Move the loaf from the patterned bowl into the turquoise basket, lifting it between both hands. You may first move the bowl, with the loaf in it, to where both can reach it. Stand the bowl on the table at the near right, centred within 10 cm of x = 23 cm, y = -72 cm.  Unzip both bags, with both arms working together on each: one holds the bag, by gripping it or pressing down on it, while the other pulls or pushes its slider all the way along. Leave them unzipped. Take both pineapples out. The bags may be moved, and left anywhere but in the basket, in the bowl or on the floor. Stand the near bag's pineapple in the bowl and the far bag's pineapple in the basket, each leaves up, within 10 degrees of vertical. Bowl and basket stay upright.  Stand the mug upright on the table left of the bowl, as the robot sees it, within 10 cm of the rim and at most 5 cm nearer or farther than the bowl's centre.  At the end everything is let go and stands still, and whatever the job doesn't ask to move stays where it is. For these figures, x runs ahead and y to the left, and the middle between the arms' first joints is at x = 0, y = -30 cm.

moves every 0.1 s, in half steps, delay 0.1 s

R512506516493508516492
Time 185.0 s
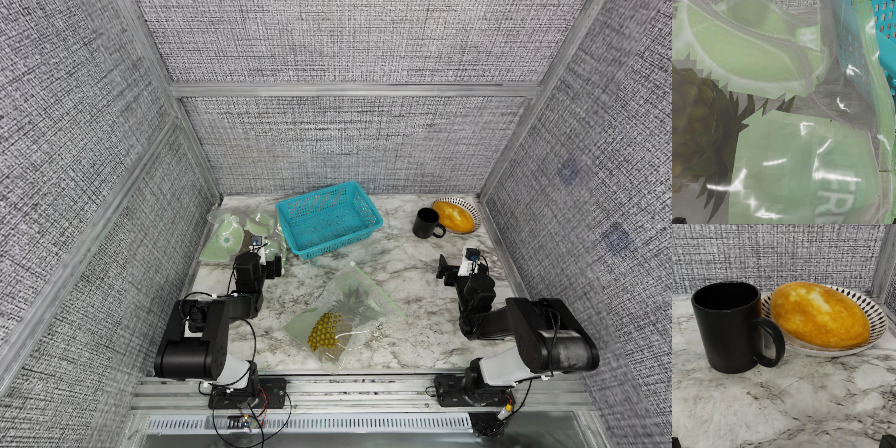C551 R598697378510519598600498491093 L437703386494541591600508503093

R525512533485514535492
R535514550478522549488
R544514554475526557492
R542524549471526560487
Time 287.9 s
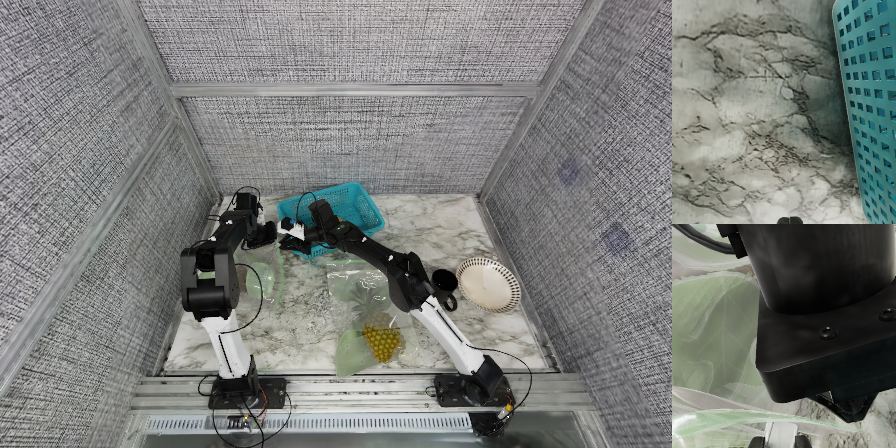C551 R450697391408538493489493599014 L443706402523588542594468515000

R496472514510502507500 L503480499506502501500
R497472512510502507500 L503480499504502500500
R497474512510502507500 L502482501
R498474510510502507500 L502486501
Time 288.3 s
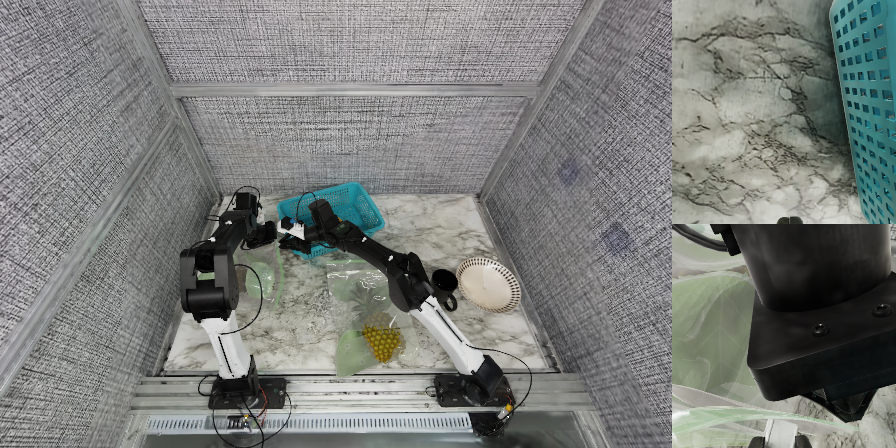C551 R450696391408537493489493599014 L443706402523587543594468515000

R498476510510502507500 L502486501
R498476510510502507500 L502486501
R498476510508502506500 L502486501
R498476510508502506500 L502486501
R498476510508502506500 L502488501
R498476510508502506500 L502488501
R498476510509502504500 L501490503
R499478508509502504500 L501492503
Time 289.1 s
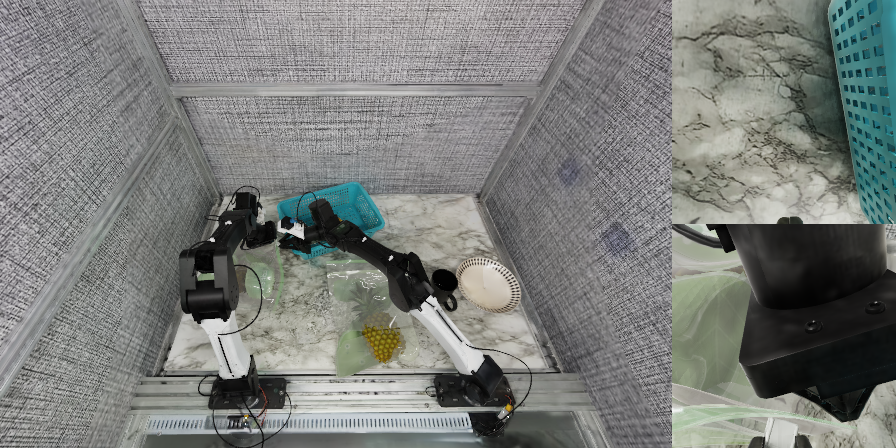C551 R450696391407537493489492599014 L443705402523587543594468514000

R499478508509502504500 L501492503
R497480507507502503500 L501494503
R498482505507502503500 L501496503
R498480505507502503500 L503494503
R498482505507502503500 L501496503
R498482505507502503500 L501496503
R498482505507502503500 L501496503
R498482505507502503500 L503496503
R498482505507502503500 L501494503
R498482505507502503500 L501496503
R498482505507502503500 L501496503
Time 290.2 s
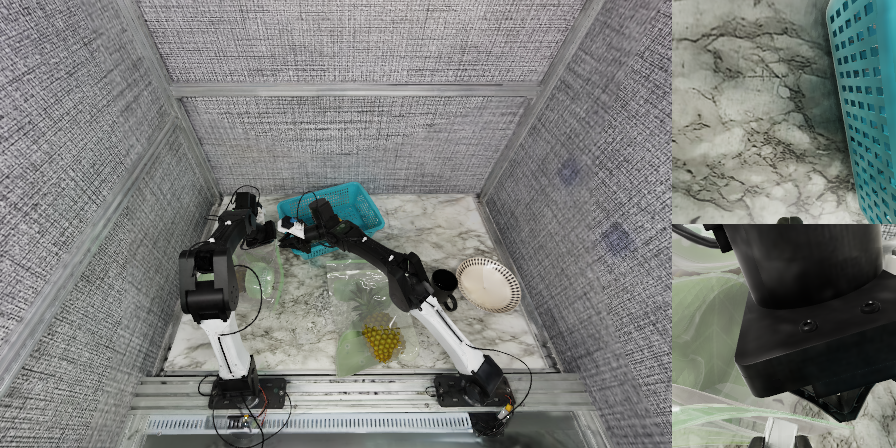C551 R450696392407536493490491599014 L443704402523587543594468514000

R498484505505502502500 L501496503
R498484504505502502500 L501498503
R499484502 L501498503
R499486502 L503498503
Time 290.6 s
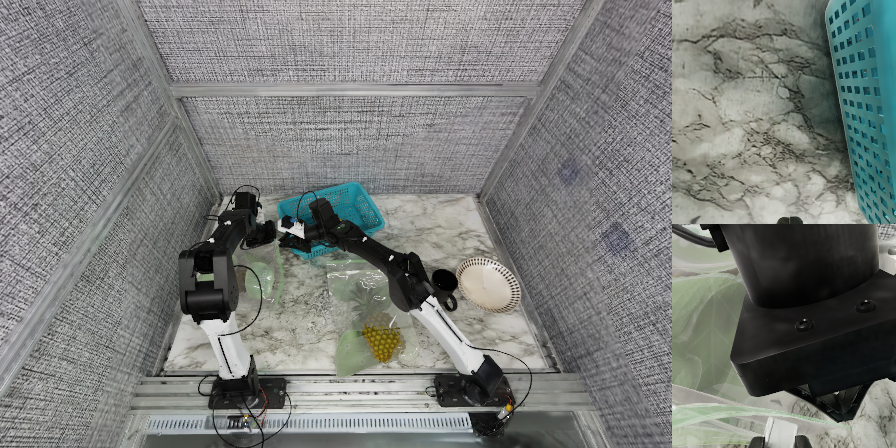C551 R450695392407536494490491599014 L443704402523587544594468514000

R497484501 L503498503
R498484499 L501498503
R498484499 L501498503
R498484499 L501498503
R498484499 L501498503
R498484499 L493478501
R498484499 L485456500
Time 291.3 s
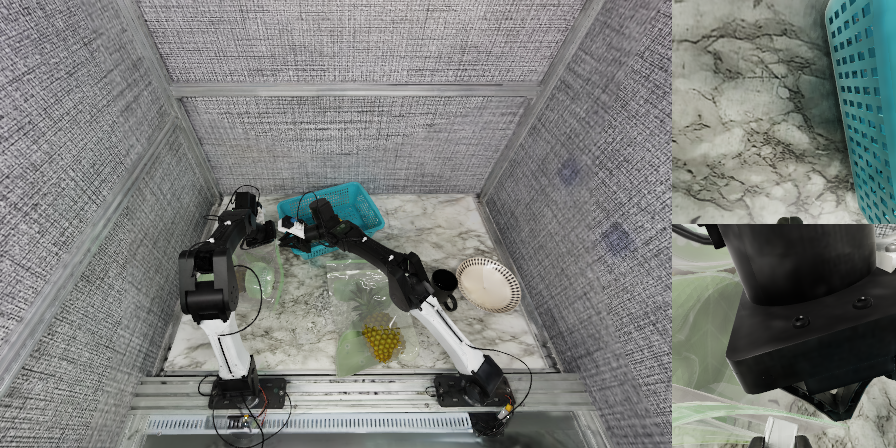C551 R450695392407536494490490599014 L443704402523587543594468514000

R498484499 L476434494502504501500
R502490496 L472418490505504504500
R503494493 L466402483509508510500
R502496490495498496500 L459390480512510516500
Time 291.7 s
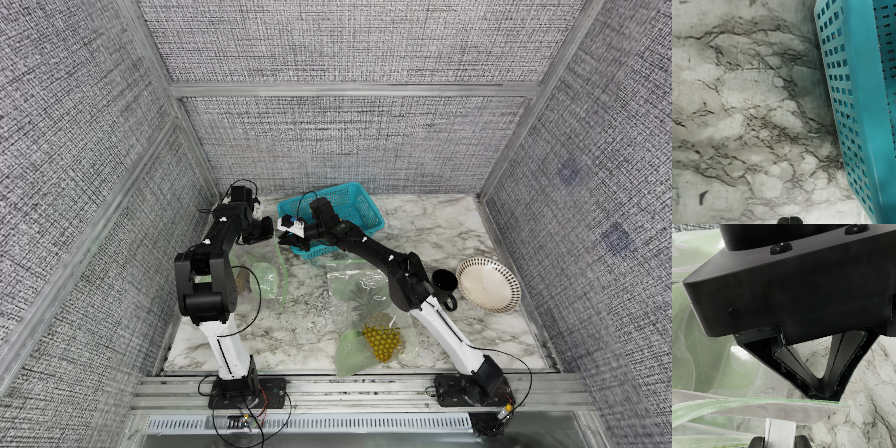C551 R449693394406534497492485599014 L442695399524588540595469511000

R504500486493498495500 L459390473516516523500
R505502485492498494500 L460398467519520530500
R505504485490498493500 L469418456522526540500
R505506485490496493500 L474434449525530548500
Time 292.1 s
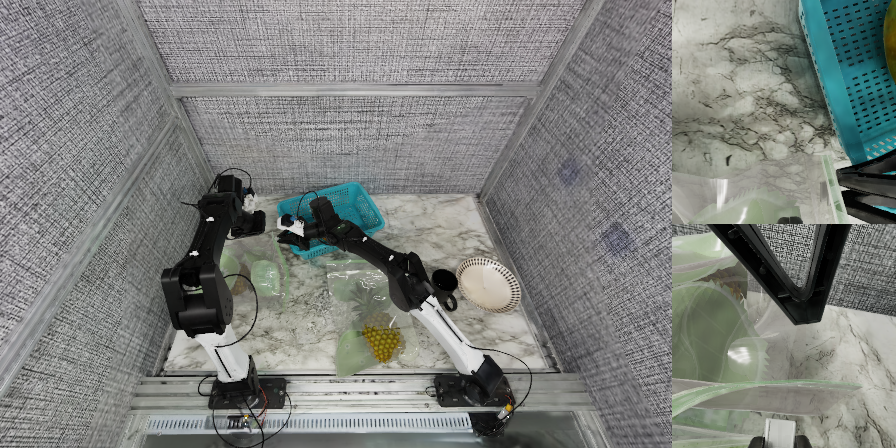C551 R449692395406533498492483598014 L439679392520588543598478498000

R505508483490496493500 L482454442526534555500
R505508483490496493500 L493472436526538560500
R505510483488496493500 L499480438529540563500
R505510483488496493500 L497478446535540564500
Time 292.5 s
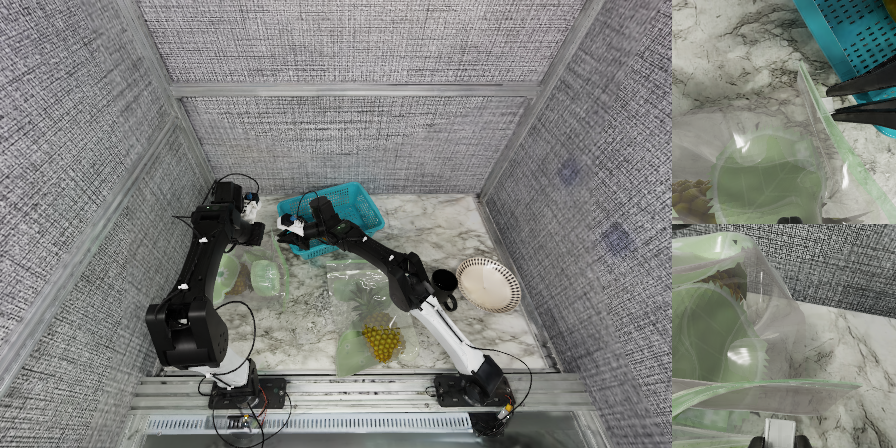C551 R449692395405533498492483598014 L441675376510588547597502476000

R505510483488496493500 L499474453540540563500
R505510483488496493500 L502474455542540564500
R505510483488496493500 L507478455541538562500
R505510483488496493500 L511482450541536562500
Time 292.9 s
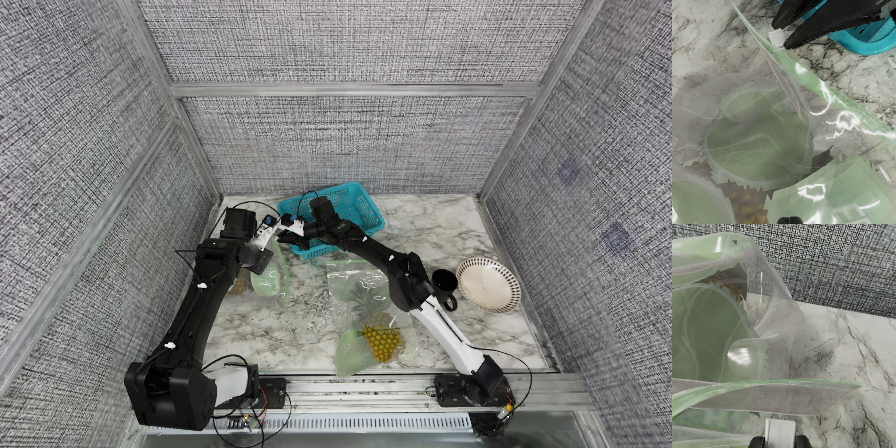C551 R449692395406533498492483598014 L445675361500582557583532454000

R505512485490496493500 L514486449541534560500
R504510486491498496500 L518488445540532559500
R504508486493498497500 L516492448539526555500
R504508486493496497500 L514496449538522552500
